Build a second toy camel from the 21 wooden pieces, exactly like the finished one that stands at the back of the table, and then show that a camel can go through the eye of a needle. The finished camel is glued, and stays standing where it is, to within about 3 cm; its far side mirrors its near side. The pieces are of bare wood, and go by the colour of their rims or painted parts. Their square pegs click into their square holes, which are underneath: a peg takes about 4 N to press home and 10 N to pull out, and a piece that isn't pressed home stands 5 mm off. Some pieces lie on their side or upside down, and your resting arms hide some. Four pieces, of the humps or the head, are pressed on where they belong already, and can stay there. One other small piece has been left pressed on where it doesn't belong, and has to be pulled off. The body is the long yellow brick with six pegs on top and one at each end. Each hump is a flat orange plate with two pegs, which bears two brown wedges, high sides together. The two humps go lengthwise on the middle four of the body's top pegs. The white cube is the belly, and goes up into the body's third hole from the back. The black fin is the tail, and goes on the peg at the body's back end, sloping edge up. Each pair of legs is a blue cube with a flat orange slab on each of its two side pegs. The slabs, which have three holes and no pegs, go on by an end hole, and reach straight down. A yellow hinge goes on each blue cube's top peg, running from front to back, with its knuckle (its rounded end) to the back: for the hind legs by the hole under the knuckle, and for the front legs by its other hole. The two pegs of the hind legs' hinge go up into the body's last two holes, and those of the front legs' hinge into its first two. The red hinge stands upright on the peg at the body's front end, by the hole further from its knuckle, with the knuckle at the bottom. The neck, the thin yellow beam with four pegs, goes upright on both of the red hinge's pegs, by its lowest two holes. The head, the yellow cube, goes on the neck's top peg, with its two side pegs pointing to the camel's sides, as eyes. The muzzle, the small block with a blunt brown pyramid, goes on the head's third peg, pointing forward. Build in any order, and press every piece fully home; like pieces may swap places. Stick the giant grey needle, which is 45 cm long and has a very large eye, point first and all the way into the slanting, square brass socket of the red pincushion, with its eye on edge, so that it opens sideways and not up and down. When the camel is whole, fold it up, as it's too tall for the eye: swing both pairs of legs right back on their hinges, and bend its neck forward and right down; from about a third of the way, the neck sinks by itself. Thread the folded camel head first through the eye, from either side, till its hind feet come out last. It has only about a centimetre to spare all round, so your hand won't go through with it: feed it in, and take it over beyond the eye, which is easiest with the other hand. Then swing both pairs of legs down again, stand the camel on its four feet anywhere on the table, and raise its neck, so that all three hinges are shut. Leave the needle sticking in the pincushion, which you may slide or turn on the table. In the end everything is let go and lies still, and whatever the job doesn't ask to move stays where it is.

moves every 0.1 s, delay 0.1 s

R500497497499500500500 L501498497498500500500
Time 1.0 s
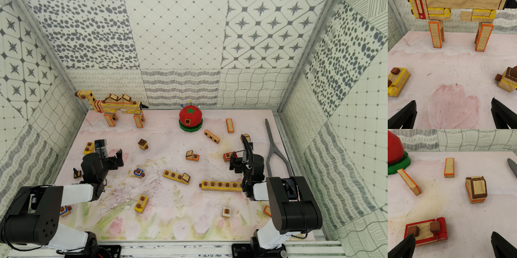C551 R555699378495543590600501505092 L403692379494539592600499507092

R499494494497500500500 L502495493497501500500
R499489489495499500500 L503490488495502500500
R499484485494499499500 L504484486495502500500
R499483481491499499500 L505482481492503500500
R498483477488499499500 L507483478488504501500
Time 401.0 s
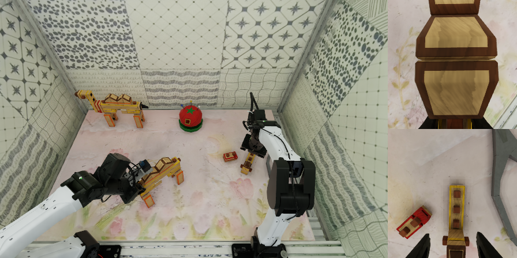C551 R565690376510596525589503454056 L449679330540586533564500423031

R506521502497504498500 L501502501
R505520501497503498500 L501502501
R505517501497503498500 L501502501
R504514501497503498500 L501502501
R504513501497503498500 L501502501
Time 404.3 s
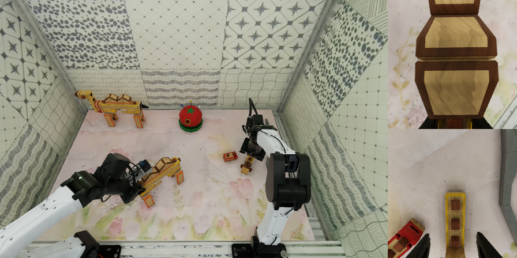C551 R567702378511597523588501452056 L449679330540586533564500423031

R504516506 L501502501
R504515505 L500502501
R504516504499501499500 L501502501
R504515503 L501502501
R503514503 L501502501
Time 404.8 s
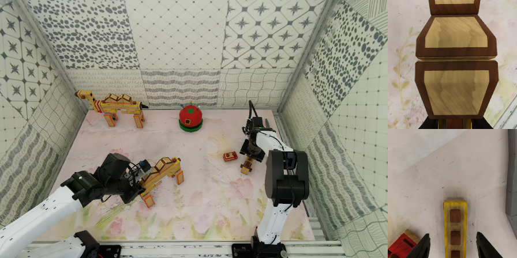C551 R568705380511596524587502451056 L449679330540586533564500423031

R503513502 L501502501
R503513502 L501502501
R504513502 L501502501
R504513501 L501502501
R503511500 L501502501
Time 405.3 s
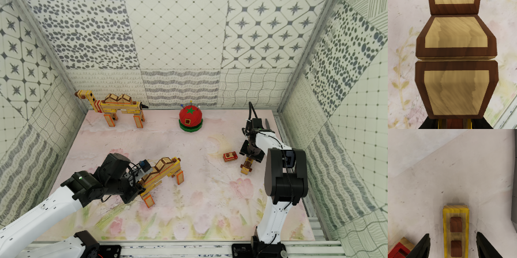C551 R568708380511596524587502451056 L449679330540586533564500423031

R502508499 L501502501
R502507499 L500502501
R502506499 L501502501
R502506499 L501502501
R502506499 L501502501
R502507499 L501502501
R502506499 L501502501
R502507499 L500502501
R502506499 L501502501
R502506499 L501502501
R502507499 L501502501
R502507499 L501502501
R502506499 L501502501
R502506499 L501502501
R502506499 L501502501
R502506499 L501502501
R502506499 L500502501
R502505499 L501502501
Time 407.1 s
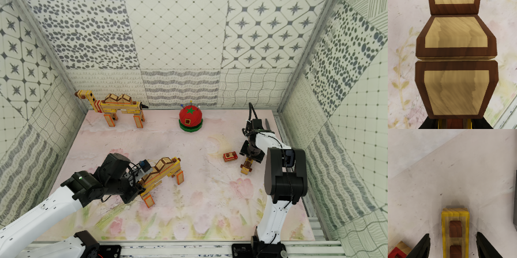C551 R569710380511597523587502451056 L449679330540586533564500423031

R501503499 L501502501
L501502501
L501502501
L501502501
R500499501500500499460 L501502501
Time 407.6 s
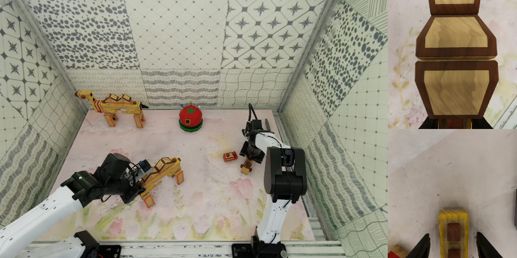C551 R569710380512597523587501451056 L449679330540586533564500423031

R500499501501500499460 L501502501
R500491501501500499464 L501502501
R499483501501500500471 L501502501
R496472501500502501471 L501502501
R494461502501505501471 L501502501
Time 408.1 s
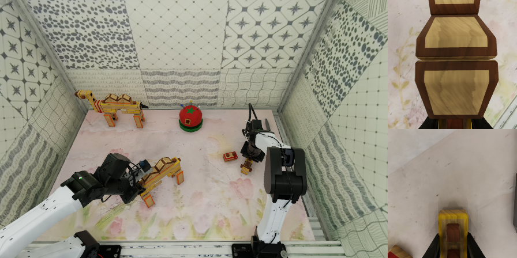C551 R569710379512597521587500451030 L449679330540586533564500423031

R487457504502511502490 L501502501
R480458502502517502490 L501502501
R473461499501522503490 L500502501
R469464497501526503490 L501502501
R471468496501529503490 L501502501
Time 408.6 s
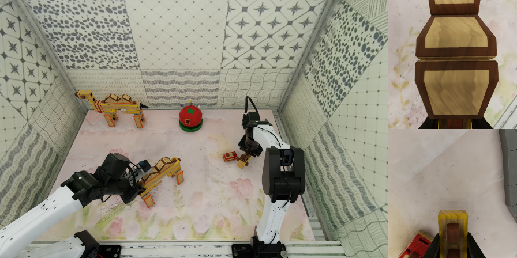C551 R563699382514597520577502437030 L449679330540586533564500423031

R473473495500531502490 L501502501
R474478494499532501490 L501502501
R473483494499532501490 L500502501
R475487492499531500490 L501502501
R477487491499530499490 L501502501
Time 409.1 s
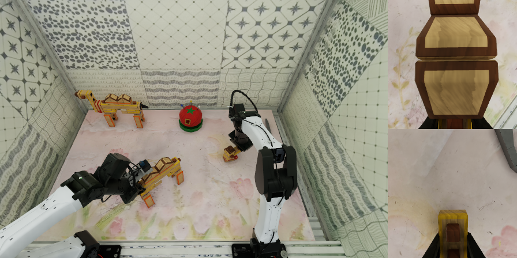C551 R552691383517597516552505415030 L449679330540586533564500423031

R481489492499527498490 L501502501
R483490493500524498490 L501502501
R488497493499519497490 L501502501
R492501493499515497490 L500502501
R494503494499511497490 L501502501
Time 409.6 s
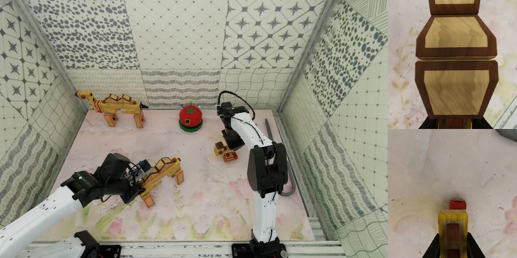C551 R545691382522597511529504404030 L449679330540586533564500423031

R496500495499508498490 L501502501
R497500496499505498490 L501502501
R498501496499503498490 L500502501
R498503497 L501502501
R498504497 L501502501
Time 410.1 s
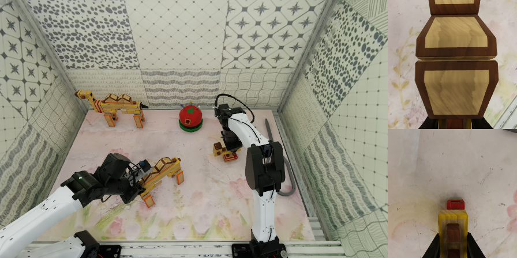C551 R545693382523597509523503403030 L449679330540586533564500423031

R498504496 L501502501
R498503496 L500502501
R498501496 L501502501
R498500496 L501502501
R498500496 L501502501
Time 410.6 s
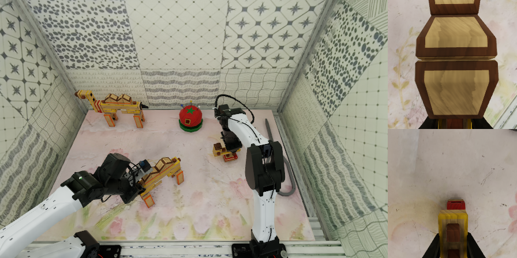C551 R545694382523597509523504403030 L449679330540586533564500423031

R498500496 L500502501
R498500496 L500502501
R498500496 L501502501
R498500496 L501502501
R498500496 L500502501
R498500496 L500502501
R499500496 L501502501
R500499496 L501502501
R501499497 L501502501
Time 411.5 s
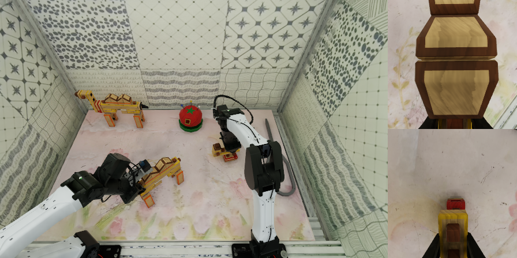C551 R544694382524597509523503403030 L449679330540586533564500423031

R501500498 L501502501
R500499498 L500502501
L501502501
L501502501
L501502501
L501502501
L501502501
L501502501
L501502501
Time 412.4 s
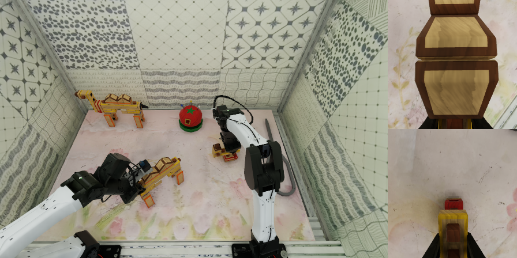C551 R544694381525597508523502403030 L449679330540586533564500423031

L501502501
L500502501
R499503501499500501490 L501502501
R499507501 L501502501
R498509501 L501502501
R498510501499499502490 L500502501
R498511501 L501502501
R498510500 L501502501
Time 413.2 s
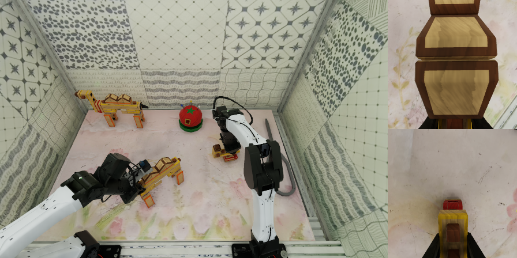C551 R544696381525597507523501403030 L449679330540586533564500423031

R498510501 L501502501
R497509501499499503490 L500502501
R497508501499499503490 L501502501
R497507501499499503490 L501502501
R498506500499499503490 L500502501
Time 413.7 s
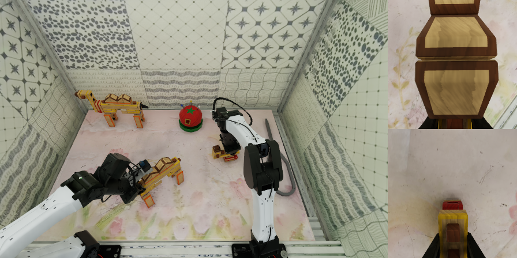C551 R544697381525597506523500403030 L449679330540586533564500423031

R498505501 L501502501
R498505501 L501502501
R498505500 L501502501
R498505501 L501502501
R498504501 L500502501
R498505500 L500502501
R498504500 L501502501
R498504500 L501502501
R498505500 L501502501
R498504500 L501502501
R498504500 L500502501
R498504500 L500502501
R498504500 L501502501
R498505500 L501502501
R498504500 L501502501
R499503501 L501502501
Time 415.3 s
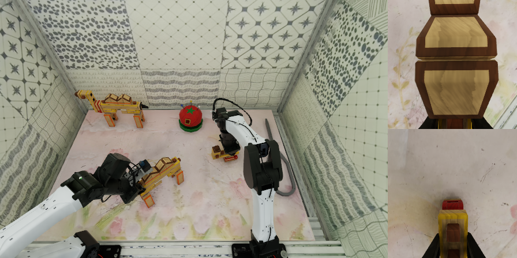C551 R544698380524597506523500403031 L449679330540586533564500423031

R499502501 L500502501
L500502501
L501502501
L501502501
L500502501
L500502501
L501502501
L501502501
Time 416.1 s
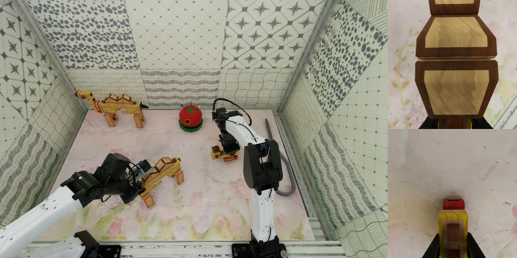C551 R543698381522597506524500403031 L449679330540586533564500423031

L500502501
L500502501
R502500500 L501502501
R503500500 L501502501
R502500500 L500502501
R502499500 L500502501
R502499501 L501502501
R502499501 L501502501
R502499501 L501502501
R502499500 L500502501
R502499500 L501502501
R502499501 L501502501
R502499500 L501502501
R502499501 L501502501
R502499500 L500502501
R502499500 L500502501
R502499500 L501502501
R502499501 L501502501
R502499501 L500502501
R502499500 L501502501
R502499501 L501502501
R502499501 L500502501
R502499501 L500502501
R502499501 L500502501
R502499501 L500502501
R502499501 L501502501
L501502501
L500502501
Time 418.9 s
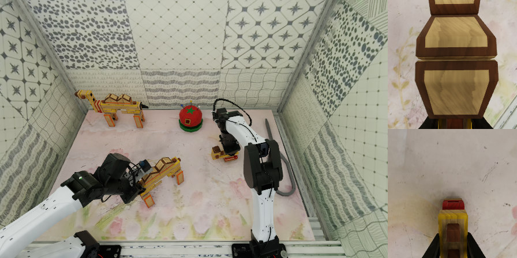C551 R544699381522597505524500403030 L449679330540586533564500423031

L500502501
L501502501
R500499500 L501502501
R500500499 L500502501
L500502501
R500501499 L501502501
L501502501
R500501499 L500502501
L500502501
R500502499 L501502501
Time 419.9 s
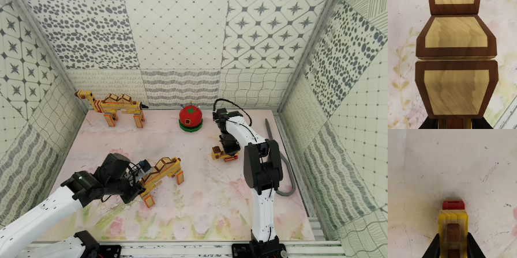C551 R544699381522597506524500403030 L449679330540586533564500423031

L501502501
L500502501
R500502499 L500502501
R500502498 L501502501
R500502498 L501502501
R500503498 L500502501
R500503498 L501502501
R500504498 L501502501
R500504498 L500502501
R500505498 L501502501
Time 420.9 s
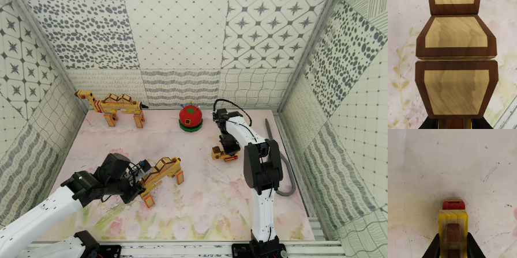C551 R544700380523597505524500403030 L449679330540586533564500423031

R499504500 L501502501
L500502501
R499501500 L500502501
L500502501
R499502500 L500502501
R499502500 L501502501
R499503500 L501502501
R499503499 L500502501
R498510496498501500490 L500502501
R498516493496501500490 L501502501
R497520491494501501490 L501502501
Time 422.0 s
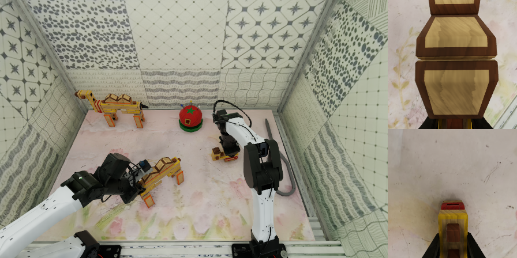C551 R544701381523597506524500403031 L449679330540586533564500423031

R497521490493501501490 L500502501
R496523488492501501490 L500502501
R496526486491501501490 L501502501
R496527485491501502490 L501502501
R496529484490501502490 L500502501
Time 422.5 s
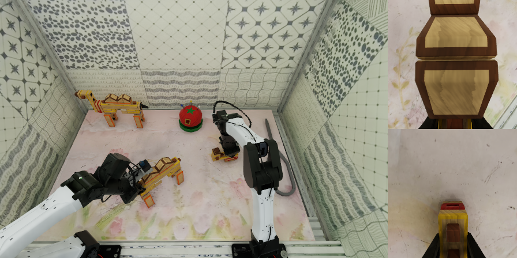C551 R544702380523597505524499403031 L449679330540586533564500423031

R496530483489501502490 L500502501
R496532481489501502490 L500502501
R496532481489501502490 L501502501
R496532481489501502490 L501502501
R496532482489501502490 L500502501
R496532481489501502490 L500502501
R496532482489501502490 L501502501
R496532482489501502490 L501502501
R496532481488501502490 L500502501
R496532482488501502490 L500502501
R496522485491500501490 L502490502501500499490
R497513487494500500490 L503478504502500499490
R497508488495500500490 L503471507503504497490
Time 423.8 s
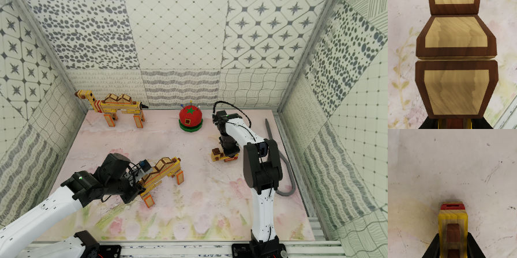C551 R544702380523597505524500403031 L449679330539586532564500423031

R497504490497500500490 L503466509505508495490
R497496491497500500490 L504465515510514492490
R498489492 L506463522515518489490
R496479490499501504490 L509463529520522487490
R493470489501502508490 L511461533525525486490
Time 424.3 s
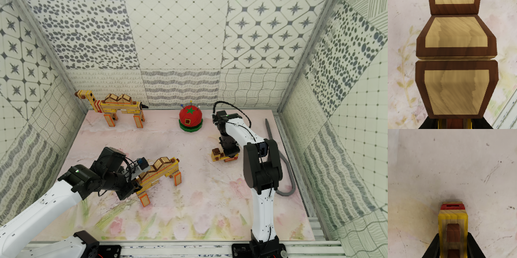C551 R544702379522597503524498403031 L445678332540587527556500417031

R488462489506504514490 L514460535529527485490
R486454488510505518490 L517460536531529484490
R484451485512506522490 L518463534532528485490
R481453486513506524490 L517467531532528486490
R478457485513505526490 L517466529533526487490
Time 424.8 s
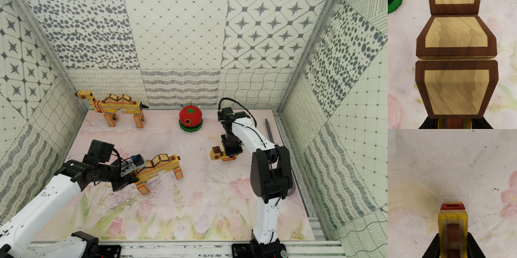C551 R540690374503599510520509402031 L443677341552580531536512407031

R476459485512505527490 L517463528533524487490
R475459484512504528490 L519460528533521487490
R474457485513503529490 L520458527531520488490
R473456484513502529490 L524457524528517489490
R473455484513500529490 L527456522526514489490
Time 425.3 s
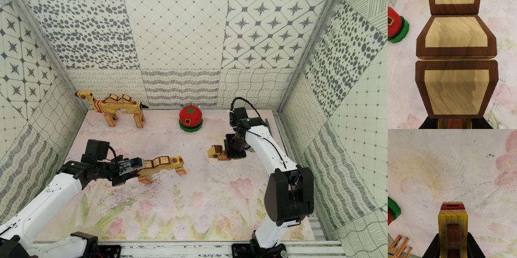C551 R534678365475595521510524404031 L444677347560572535519530406031

R471454485514499529490 L529455519522510489490
R471455484514498530490 L530455517519508490490
R470454483514497530490 L524459514516506491490
R470452484514495530490 L517461514514504491490
R470452485514494528490 L512460515514502491490
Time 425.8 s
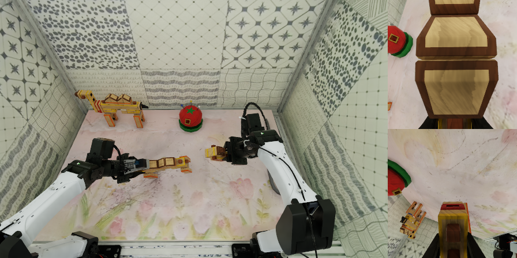C551 R526667356448579531502538407031 L449676348563569536513536408031

R471453485514493527490 L511460515515502491490
R478463490511495520490 L511460514514503490490
R479466492510494518490 L512460514514503490490
R480467493510494517490 L512460513514503490490
R482471493509495515490 L512459513514503490490
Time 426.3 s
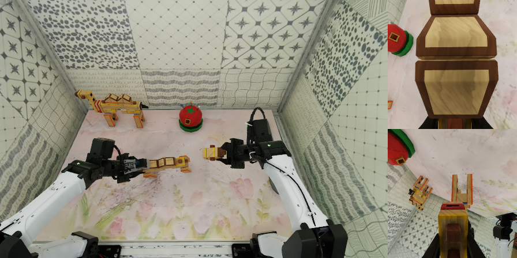C551 R520658352431564534497545411031 L449676348562569537513537408031

R481473493509495513490 L512459513514503490490
R480474495509496511490 L512460513514503490490
R480477496508496509490 L511459513514503491490
R480478495507496509490 L511459513514503491490
R482480497507497508490 L511459513515503491490
